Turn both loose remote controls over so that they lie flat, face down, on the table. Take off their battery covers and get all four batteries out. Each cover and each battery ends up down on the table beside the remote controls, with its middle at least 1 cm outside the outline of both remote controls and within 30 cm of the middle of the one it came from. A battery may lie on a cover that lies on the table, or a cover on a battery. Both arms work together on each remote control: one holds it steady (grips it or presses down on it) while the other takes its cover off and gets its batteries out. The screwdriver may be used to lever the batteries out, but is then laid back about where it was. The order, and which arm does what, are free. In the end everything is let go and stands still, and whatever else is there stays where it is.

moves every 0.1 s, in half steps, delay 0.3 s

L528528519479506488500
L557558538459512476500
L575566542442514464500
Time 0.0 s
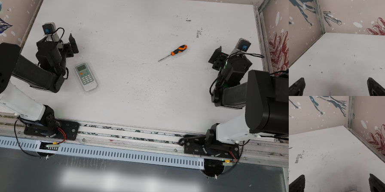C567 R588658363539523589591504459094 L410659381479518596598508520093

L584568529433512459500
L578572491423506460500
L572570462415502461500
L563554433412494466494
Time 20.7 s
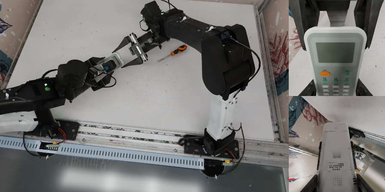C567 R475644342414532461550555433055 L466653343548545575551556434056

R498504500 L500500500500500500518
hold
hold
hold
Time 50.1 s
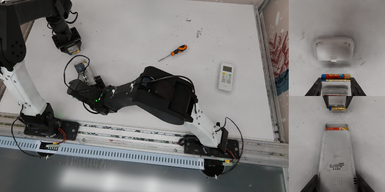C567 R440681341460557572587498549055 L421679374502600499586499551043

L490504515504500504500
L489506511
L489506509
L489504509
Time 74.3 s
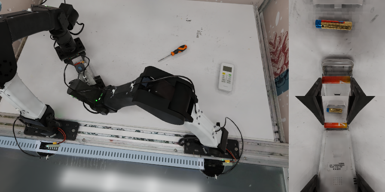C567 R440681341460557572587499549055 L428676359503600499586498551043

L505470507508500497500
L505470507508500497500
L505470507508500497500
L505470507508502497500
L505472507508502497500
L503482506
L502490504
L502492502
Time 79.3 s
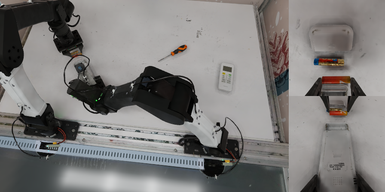C567 R440681341460557572587499549055 L423679371502600502587498550043

L495518494
L495518493
L495518493
L495518493
L495518493
L495518493494500505500
L495516494
L498510496
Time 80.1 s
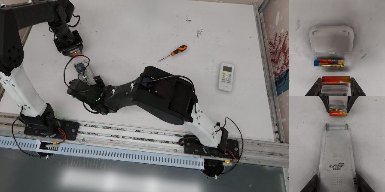C567 R440681341460557572587499549055 L423679371502600502587498550043

L498504498
hold
hold
hold
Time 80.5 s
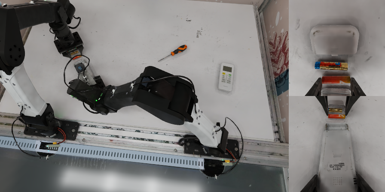C567 R440681341460557572587499549055 L423681371500600500587500550043

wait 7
R500498500500500500517 L500504498500500500514
R500500500500500500517 L500502498500500500512
R500498500500500500513 L500502498500500500508
R496500496
R496500496
R496500496
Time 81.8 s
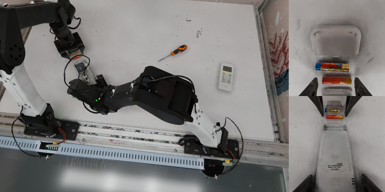C567 R441681341461557573588498548070 L422681371500600500587501550054

R499468492 L502474500
R504438485 L502450502
R522404485 L499420508
R539368486 L496394521
R572352494497502508500 L487378532506500497500
R595348503494506515500 L476374533
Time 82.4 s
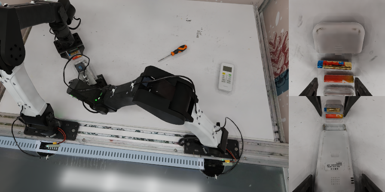C567 R442681341463559572588496548071 L422680370499600497587502550054

R626384508483512514500 L516406514497506488500
R646422514475520513500 L561444491490514479500
R656450509469522510500 L599482469481520470505
R657464500467522510500 L621492466480522464505
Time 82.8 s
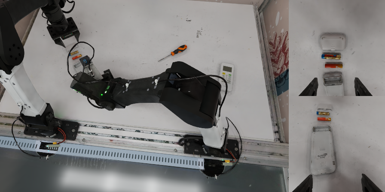C567 R455667339467563570588494547071 L421664378500600503586499551054

R655464499465522512505 L624484472483520460505
R653464497467524512505 L624474474485518457500
R651466497467522512500 L624468472485518457500
R650472493467520510500 L625468466483518458500
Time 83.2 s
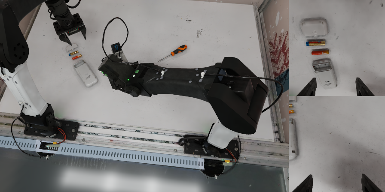C567 R479663342477573564593497536071 L431661375509600496589494545059

R650478491465520508500 L622466460481518458506
R650480489465516508500 L620464454479518458506
R648482487466514506500 L617460451477516458506
R646480488468512506500 L617456447477516458500
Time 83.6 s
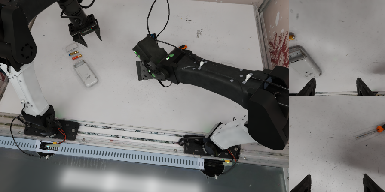C567 R506660345487584553598503519075 L448659372524596488591482536060

R640476490470510505505 L616452443475516459500
R636468497473508507505 L614450439473516461500
R635466503475506507500 L609446435471516461505
R637474503472506505500 L607444432471514461505
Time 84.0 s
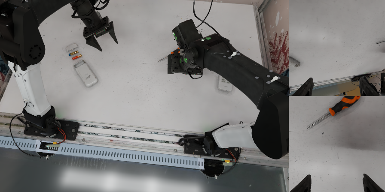C567 R539662345497595531600504497076 L467656365539589475590468529068

R637482501470506503500 L603440428469514461506
R639482500472506503500 L600436424467514461500
R617500501478502502500 L598434424465512462500
R597518499482500502500 L594432421461512462500
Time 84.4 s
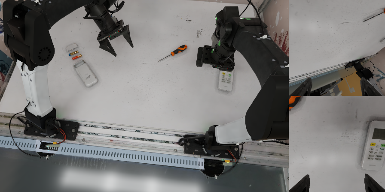C567 R566660346500599514598502482080 L482652356548579462588458524073

R556536498490496501500 L590428419460512462506
R525544503498494500500 L587424418460512462506
R509522509506494497500 L562436441469506471500
R503506510510494497500 L538448463477502478500
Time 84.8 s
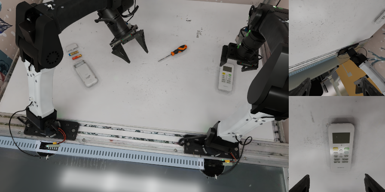C567 R586664346499600498596500473080 L496646345555566448583449522077

R506494513510496497500 L519460486484498486500
R503492510510496497500 L511466495487496489500
R503490508508498497500 L510470497489496489500
R501490506508498497500 L510472497489496491500
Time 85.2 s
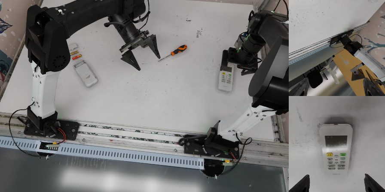C567 R588669346498600495597500475080 L504642336557555438579443523081

R501490506508498499500 L510474497489496491500
R501490506508498499500 L508474497489496491500
R501490506508498499500 L508474497489498491500
R501490506508498499500 L508474497489498491500
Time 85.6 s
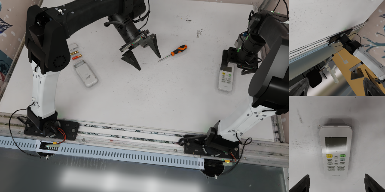C567 R588669346499600495597500475080 L505641336557554438579443523081

R501490506508498499500 L508474497489496491500
R499492506508498499500 L508474497491496491500
R498492504506498499500 L508472497491496491500
R498490504506498499500 L508472497491496491500
R498490504506498499500 L508472497491498491500
R498490504506498499500 L508472497491498491500
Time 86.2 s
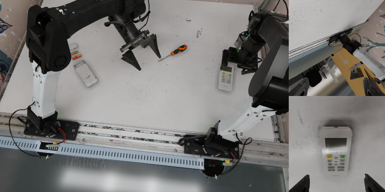C567 R588669347499600496597500475080 L505641336557553437579444524081

R498518496506500499500 L508472497491496491500
R495548489506500499500 L508474497491496491500
R492558487506502499500 L508474497491496491500
R498550500510500497500 L508474497493498489500
R504542518514502496500 L508474497493498489500
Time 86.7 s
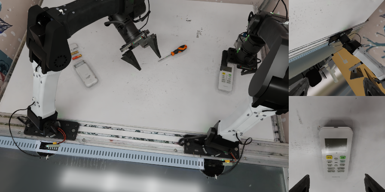C567 R588670346499600496597500475080 L505641336557553437579444524081

R506526521514502496500 L508474497491496491500
R504514518510502497500 L508474497491496491500
R504502516510500497500 L508474497491496491500
R503502512508500499500 L508474497493496489500
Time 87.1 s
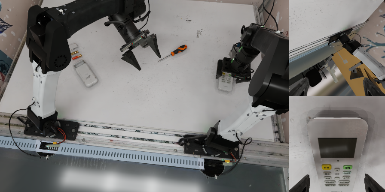C567 R587681342498600494597500475080 L505641336557553437579444524081

R501500508506502499493 L508474497493498489500
R500500504506502499493 L506476497493498491500
R498498504504500500486 L506478497493498493500
R498498504504500500486 L506480499493498493500
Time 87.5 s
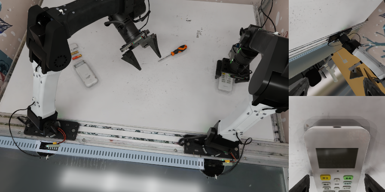C567 R587682344499600496597500475079 L505640336558552437579443525081

R498496504504500500486 L504480500495498493500
R498496504504502500486 L504480500495498493500
R498496504504502500486 L504480500495498493500
R500496504504502500486 L504480500495498493500
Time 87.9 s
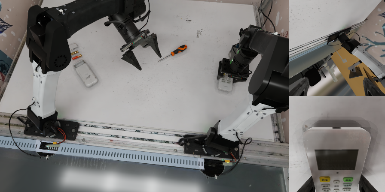C567 R588683344499600497597500475060 L505640336558552437578443525081

R500496504504502500493 L504480500495498493500
R498496504504500500493 L504482500495498494500
R498470504504500500493 L502486500
R498446504 L502490500
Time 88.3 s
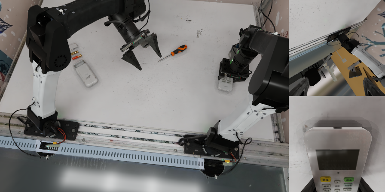C567 R588683344499600497597500475054 L505640336558551437578443526081

R500422504 L502494498
R501402510508502499490 L500494500
R501418508510502499490 L500496500
R498440502508502499490 L500494500
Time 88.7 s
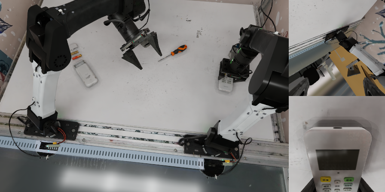C567 R587681343499600495597500475054 L506638336560549436577442527081

R496464496 L500496500
R496472498 L500496500
R499472506508500499490 L500496500
R501472508510502499490 L500496500
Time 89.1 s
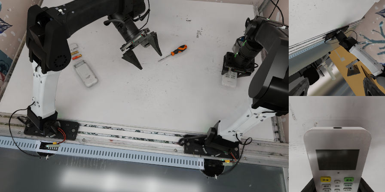C567 R588674344499600495597500475054 L506638336560549436577442527081

R501472508510502499490 L500496500
R501472510510502499490 L500496500
R499472510510500499490 L500496500
R499472510510500499490
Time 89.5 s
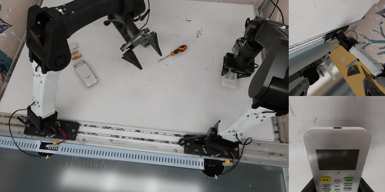C567 R587674343498600494597500475054 L506638336560549436577442527081

R499472510510500499490
R501472510510502499490
R501472512512502499490
R501472512510502497490
R499474510510500497490
R501476510510500499490
R501476510510502499490
R501478510510502499490
R463476510510486483490
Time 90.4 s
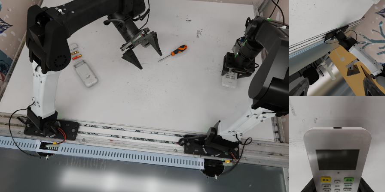C567 R587673343499600494597500475054 L506638336560549436576442527081

R427474510513470468490
R398472504517458456490
R395472498523456453490
R415472496531462450490
R425470496537464452490
R427468494545466455490
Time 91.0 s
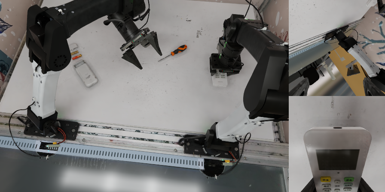C567 R573671343512599498599488496054 L506638336560548436576442527081

R429464496552466460490
R431460492559468467490
R433456492563468473490
R434452489568468480490
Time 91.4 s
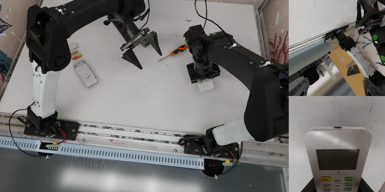C567 R557669338531594516592466520054 L506638336560548436576442527081

R434448487571470488490
R438446483572470498490
R437442479573470504490
R441442473574470514490 L512506483
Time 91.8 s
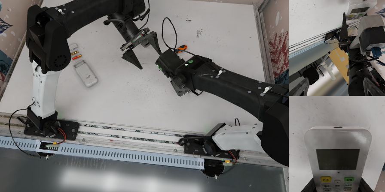C567 R545666333535584542580450533054 L506638336560548436576442527081

R442440470573470520490 L524512465
R448438466570470530490 L531518452
R449436461569472537490 L538516445
R467444480552486532490 L530506466
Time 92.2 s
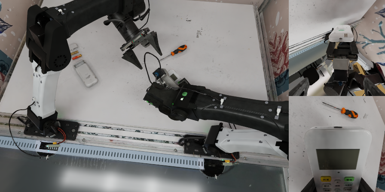C567 R533662326522568570570439537054 L506638336560548436576441527081

R484454500537500526490 L521500486
R498464514524510519490 L512500499
R502470514520510516490 L506500499
R501476512518508514490 L504500496
